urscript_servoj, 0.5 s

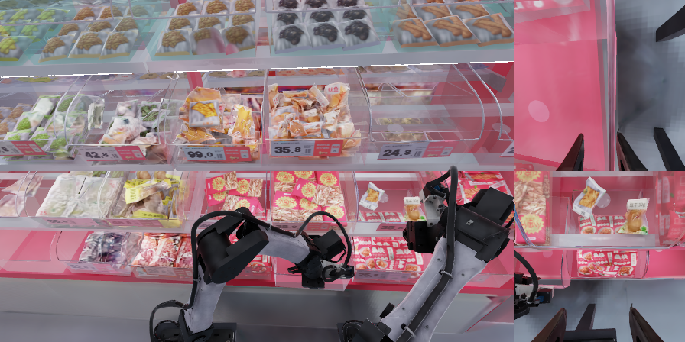R joints -48 46 67 -81 -27 -37, 162 -312 163, 64 -2 -77, -4 -100 0, 55. L joints -62 113 64 -25 -4 35, 197 -95 -109, 21 -21 -95, -97 9 -23, 28. Camera -240 34 750, 74 5 -67, 2 -100 -6
servoj([-0.8313, 0.8090, 1.1770, -1.4222, -0.4674, -0.6539]) # right
rq_move(102) # right
servoj([-1.0904, 1.9706, 1.1171, -0.4378, -0.0741, 0.6150]) # left
rq_move(178) # left

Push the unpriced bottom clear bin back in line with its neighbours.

rq_move(103) # right
servoj([-1.0651, 1.9659, 1.1397, -0.4301, -0.1487, 0.6225]) # left
rq_move(179) # left
